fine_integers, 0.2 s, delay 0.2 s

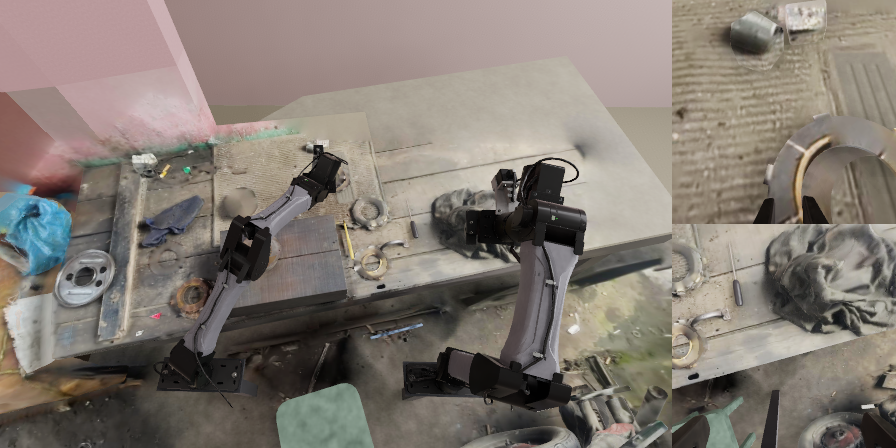R 270 -362 299, 44 -2 -90, -4 -100 0, 92. L 603 32 27, 73 6 -68, 6 -100 -2, 17. Camera -95 -46 976, 48 2 -87, 2 -100 -1
26992,-36203,29936,30482,-567,7048,9188,60281,3193,2711,-28419,-720,-12393,1700

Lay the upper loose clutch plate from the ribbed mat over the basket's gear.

26976,-36191,29953,30484,-569,7053,9200,55963,6390,14449,-29036,929,-12262,0
